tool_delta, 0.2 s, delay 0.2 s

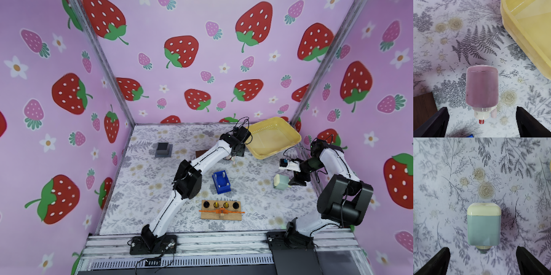R 421 786 403, -33 94 8, 24 0 97, 77. L 146 790 567, 11 85 51, 98 0 -22, 78. Camera 911, 0 77 64, 100 0 0

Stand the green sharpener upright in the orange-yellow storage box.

R503501512500500498501 L499500502500499500501
